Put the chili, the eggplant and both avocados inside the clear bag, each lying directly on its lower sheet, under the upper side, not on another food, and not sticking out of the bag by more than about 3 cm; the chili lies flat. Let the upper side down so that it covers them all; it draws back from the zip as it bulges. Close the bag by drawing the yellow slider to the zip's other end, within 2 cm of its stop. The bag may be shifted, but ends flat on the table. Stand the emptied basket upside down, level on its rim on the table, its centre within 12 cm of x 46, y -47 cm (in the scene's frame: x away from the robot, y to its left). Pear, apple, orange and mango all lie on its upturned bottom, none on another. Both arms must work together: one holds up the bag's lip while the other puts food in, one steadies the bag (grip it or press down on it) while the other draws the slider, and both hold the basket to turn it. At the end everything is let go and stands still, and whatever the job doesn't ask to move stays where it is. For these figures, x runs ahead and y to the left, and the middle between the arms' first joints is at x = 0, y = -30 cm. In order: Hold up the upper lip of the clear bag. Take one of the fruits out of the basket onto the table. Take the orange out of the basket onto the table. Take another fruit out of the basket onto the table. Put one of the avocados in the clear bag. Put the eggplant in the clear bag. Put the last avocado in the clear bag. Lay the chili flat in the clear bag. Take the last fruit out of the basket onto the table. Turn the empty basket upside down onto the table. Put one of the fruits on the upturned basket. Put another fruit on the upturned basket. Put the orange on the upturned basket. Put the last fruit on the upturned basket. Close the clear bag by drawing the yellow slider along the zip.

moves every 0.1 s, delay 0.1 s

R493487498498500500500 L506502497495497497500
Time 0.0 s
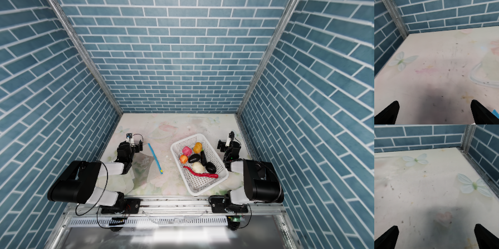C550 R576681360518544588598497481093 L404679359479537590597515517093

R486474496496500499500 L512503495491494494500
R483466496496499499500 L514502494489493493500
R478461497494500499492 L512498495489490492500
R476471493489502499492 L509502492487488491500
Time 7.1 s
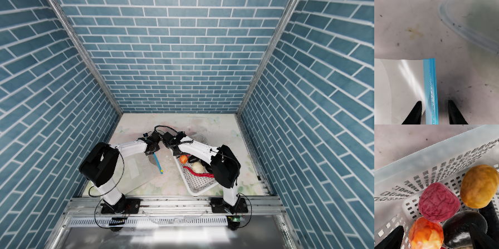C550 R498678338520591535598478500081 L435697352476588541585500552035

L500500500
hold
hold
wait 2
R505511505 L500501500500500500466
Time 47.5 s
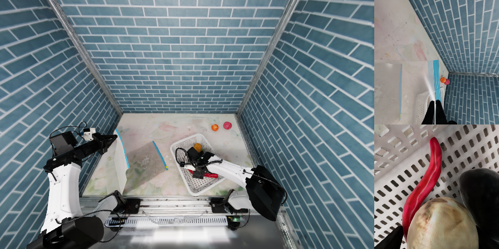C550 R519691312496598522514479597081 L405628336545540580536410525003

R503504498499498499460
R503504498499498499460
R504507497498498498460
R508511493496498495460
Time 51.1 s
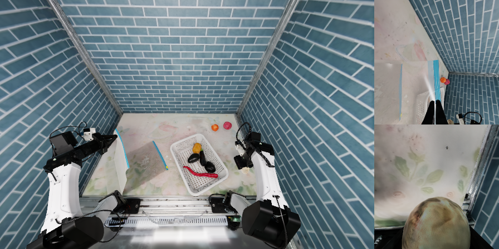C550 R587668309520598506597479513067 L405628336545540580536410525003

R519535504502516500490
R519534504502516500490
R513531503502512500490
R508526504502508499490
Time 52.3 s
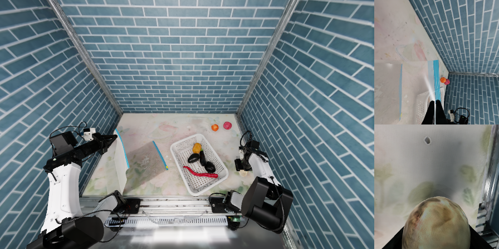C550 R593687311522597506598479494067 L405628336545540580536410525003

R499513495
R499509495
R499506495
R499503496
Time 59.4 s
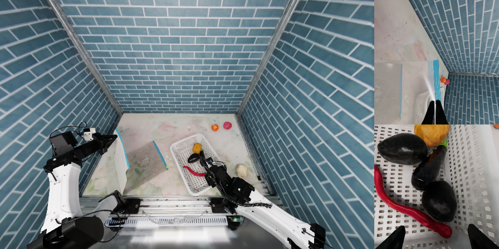C550 R540677305489579561590481540077 L405628336545540580536410525003

R500499502
hold
R500499502
R501499502
R501499502
R501499502
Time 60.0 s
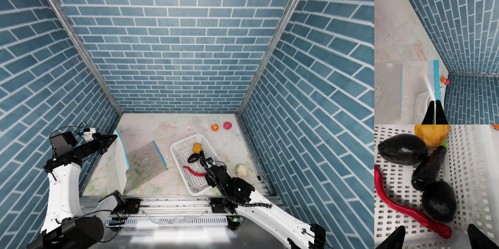C550 R540677305489578561590481540077 L405628336545540580536410525003

hold
hold
hold
hold
R501510509501507499500
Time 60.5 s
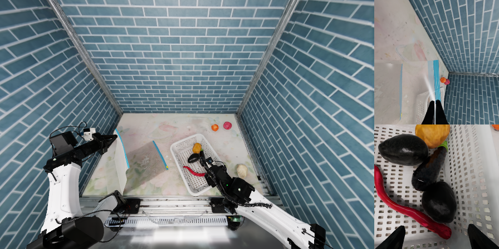C550 R539677305489578561589480541077 L405628336545540580536410525003

R501521517501515499500
R500531525501514500500
R498531531502511503500
R495517527505506506500
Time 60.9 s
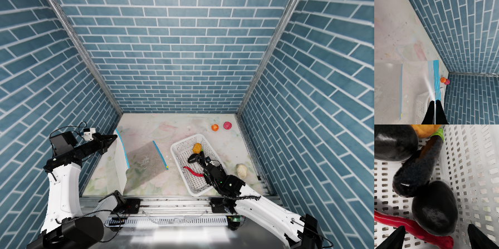C550 R541686308500581559591476533077 L405628336545540580536410525003

R489509524506501507500
R487507520505498507500
R489505514503498506500
R491502509502498505500
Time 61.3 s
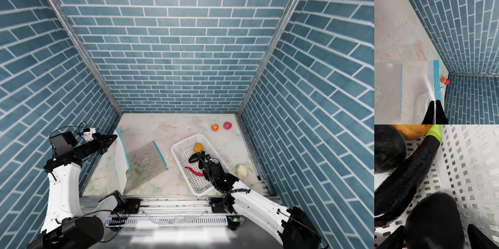C550 R541691315502578562593476528076 L405628336545540580536410525003

R492500503501498504500
R494501500500499503500
R495501500500499503460
R495501500500499503460
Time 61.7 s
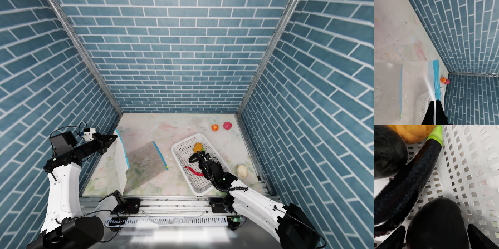C550 R541692316501578563593476528070 L405628336545540580536410525003

R496501500500499503460
R495500500500499503460
R495500500500499503460
R495479488500499503490
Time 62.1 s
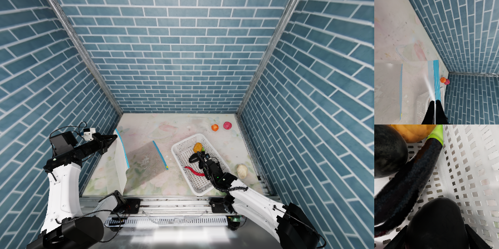C550 R541692316501578563593476528064 L405628336545540580536410525003

R495458476500499503490
R489439476500496504490
R486428484500495504490
R484430494500493503490
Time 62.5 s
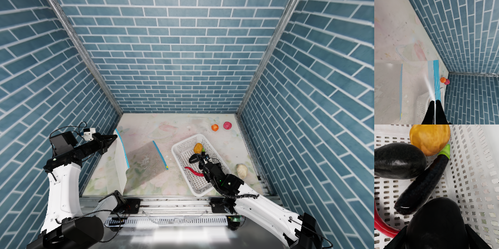C550 R537679311493576564591479535064 L405628336545540580536410525003

R481435498499489502490
R472441502500486503490
R462444503500482504490
R455459504500481505490
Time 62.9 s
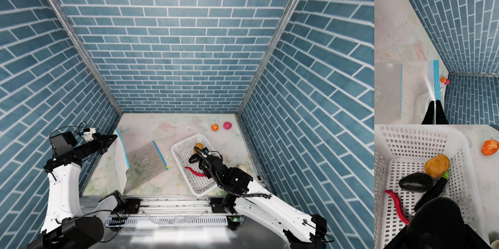C550 R529657313485575564587479545064 L405628336545540580536410525003

R451470505501481506490
R451478505501483507490
R447480507503484508490
R443476510504485511490
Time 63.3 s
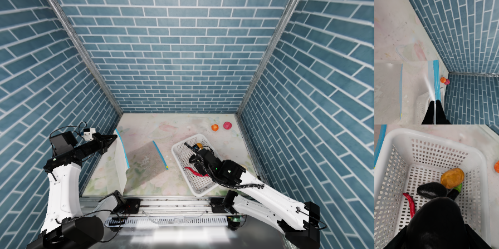C550 R520656314479579558579478558064 L405628336545540580536410525003

R439476512505486512490
R451477510505489512490
R449476510505489513490
R447475510505488513490
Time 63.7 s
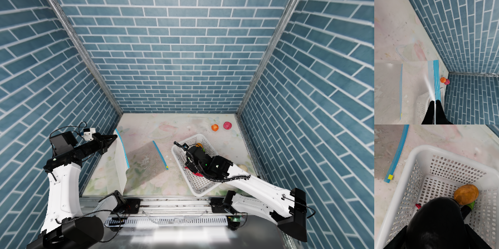C550 R507656316472578556572479566064 L405628336545540580536410525003

R440475512505487513490
R449476509504489513490
R449475509504488513490
R446473509504488513490
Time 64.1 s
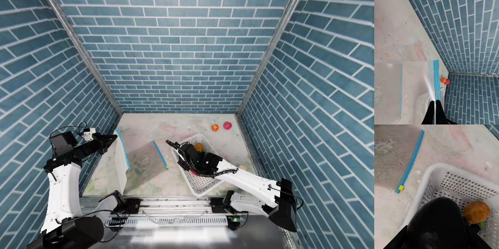C550 R496657319465577553565480573064 L405628336545540580536410525003

R438473510504486513490
R447475507504488513490
R448476507504488513490
R447475507504487513490
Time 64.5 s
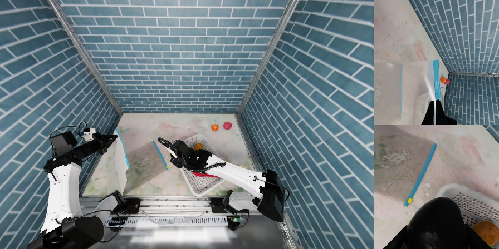C550 R484657322458576550558481579064 L405628336545540580536410525003

R438475509504485513490
R448476507504488512490
R449480505504487512490
R448482505504487513490
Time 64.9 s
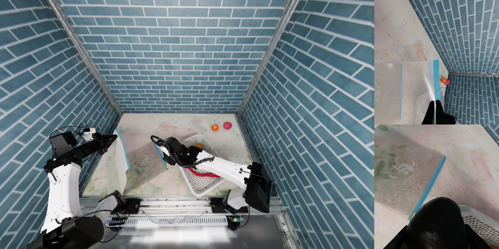C550 R473658325452574546551481584064 L405628336545540580536410525003

R441484507503485513490
R450483505503488512490
R450485504503487513490
R449486504504486513490
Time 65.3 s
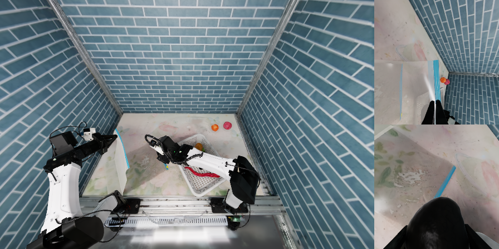C550 R461662328446573541542482589064 L405628336545540580536410525003

R443490506504485513490
R451489504503487512490
R452490503503487513490
R449488503503486513490
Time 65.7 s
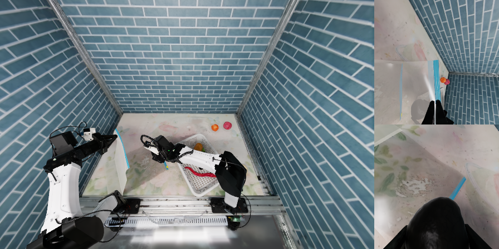C550 R452667330441573536534482592064 L405628336545540580536410525003

R442490506504485514490
R451488504503487513490
R452491502503487512490
R450490502503486512490
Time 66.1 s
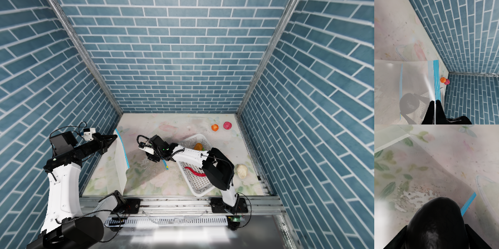C550 R442673332436571530525483595064 L405628336545540580536410525003

R443492505503484513490
R453491502503486512490
R455493500502486511490
R453493500502486511490
